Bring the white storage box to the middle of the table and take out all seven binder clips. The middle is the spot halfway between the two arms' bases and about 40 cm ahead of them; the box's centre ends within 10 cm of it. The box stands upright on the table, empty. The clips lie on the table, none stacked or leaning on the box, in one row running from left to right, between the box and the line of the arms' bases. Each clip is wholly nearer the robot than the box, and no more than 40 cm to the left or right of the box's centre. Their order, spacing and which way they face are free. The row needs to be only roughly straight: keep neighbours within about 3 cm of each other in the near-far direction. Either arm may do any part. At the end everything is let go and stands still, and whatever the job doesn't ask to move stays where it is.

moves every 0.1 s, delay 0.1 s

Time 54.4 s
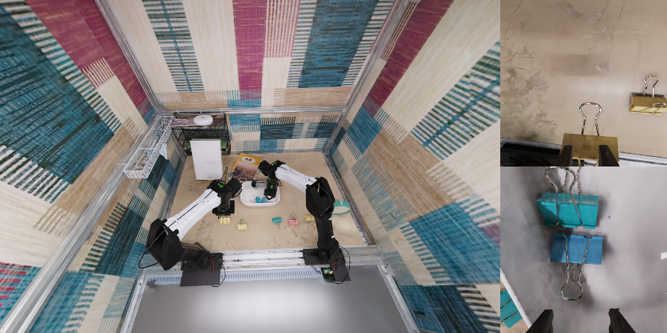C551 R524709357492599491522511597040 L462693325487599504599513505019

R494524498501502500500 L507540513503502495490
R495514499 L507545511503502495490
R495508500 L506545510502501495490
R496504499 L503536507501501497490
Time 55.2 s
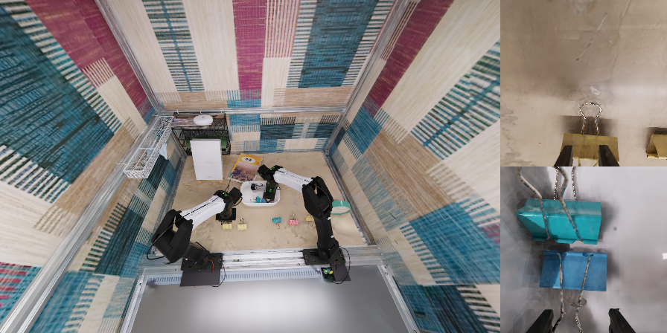C551 R523716356491599491523511597040 L462715324489599501599511503019

R499500499500500500468 L500506503
R500499501500500500483 L501502504500500500516
R500499501500500500490 L500502502499500500516
R500499501500500500490 L499502501499500500512
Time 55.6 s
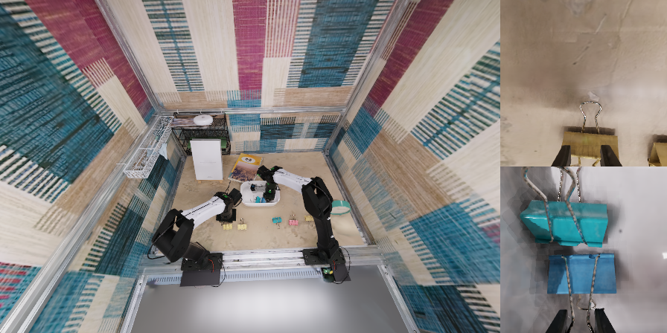C551 R522716356492599491523511597019 L462717324489599502599510503027

R500499501500500500490 L500500502
L500500502
hold
hold
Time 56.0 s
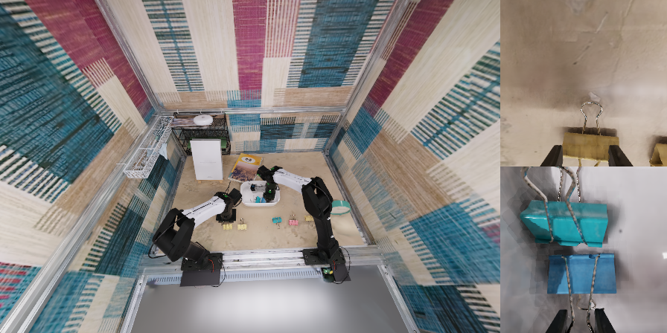C551 R522716356492599491523511597019 L462717324489599502599511502033

hold
R502488498 L497487497498500501500
R504478496498500499490 L494474491496500503500
R505461493497500498490 L495454496496505502500
R506446492497500497490 L496439500496510501500
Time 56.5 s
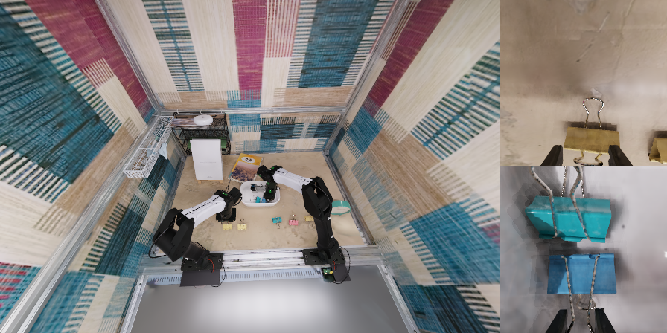C551 R523715355492599490523512597019 L462715324489599500599511502033

R505436488500514500490 L504443516500529495512
R504431484503528501490 L510456526503546491512
R503445472506544504490 L513475525503555489506
R498456466509555507490 L517485523503557489500
